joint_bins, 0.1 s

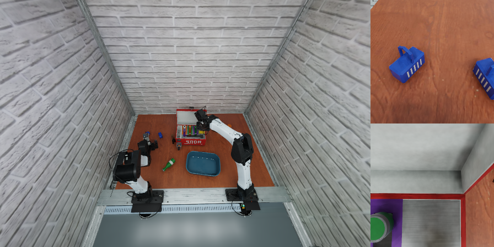R joints 32 120 107 -52 17 31, 456 -81 139, 49 -3 -87, -5 -100 1, 47. L joints 7 94 21 47 -1 0, 383 348 63, 89 13 -44, 14 -99 -1, 94. Camera -124 69 906, 63 -1 -77, -2 -100 0

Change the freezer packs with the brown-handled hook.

128 127 128 127 128 128 129 127 125 128 124 128 127 254
